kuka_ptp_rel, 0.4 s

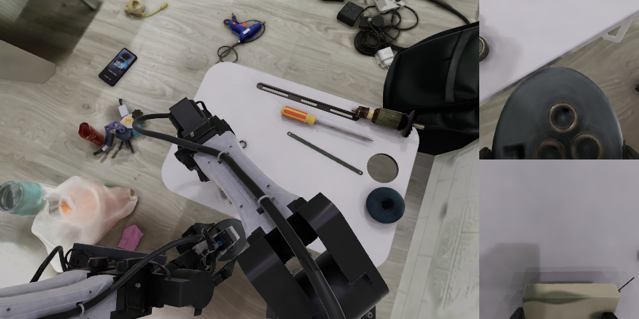R joints 44 113 75 -47 3 15, 277 24 31, 10 4 -99, 48 -88 1, 46. L joints -81 73 10 7 -21 -27, 99 4 4, 45 -47 -76, -73 -68 -1, 86. Camera 141 -76 667, 23 9 -97, 12 -99 -6

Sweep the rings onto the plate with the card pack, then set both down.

R: PTP_REL {A1 -0.35, A2 -1.20, A3 -1.48, A4 -0.12, A5 0.23, A6 4.95}
R: GRIP(2.4)
L: GRIP(44.8)
